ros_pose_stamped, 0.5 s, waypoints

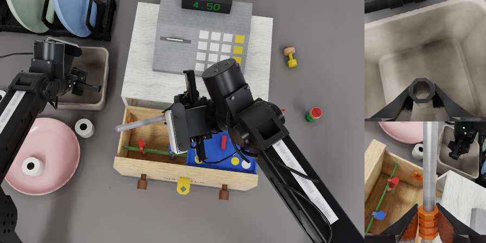R 363 32 230, 15 67 -72, 90 21 39, 20. L 501 287 63, 48 -2 -88, -20 -98 -9, 19. Camera 160 5 907, 28 0 -96, 6 -100 2
right_pose: {position: {x: 0.3633, y: 0.0317, z: 0.2301}, orientation: {x: -0.523, y: -0.767, z: -0.346, w: 0.136}}
right_gripper: {position: 0.0199}
left_pose: {position: {x: 0.5015, y: 0.2872, z: 0.0626}, orientation: {x: -0.963, y: 0.110, z: -0.246, w: 0.017}}
left_gripper: {position: 0.0185}

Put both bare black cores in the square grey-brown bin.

right_pose: {position: {x: 0.3633, y: 0.0315, z: 0.2302}, orientation: {x: -0.523, y: -0.767, z: -0.346, w: 0.136}}
right_gripper: {position: 0.0000}
left_pose: {position: {x: 0.5065, y: 0.2871, z: 0.0548}, orientation: {x: -0.961, y: 0.106, z: -0.255, w: 0.019}}
left_gripper: {position: 0.0425}
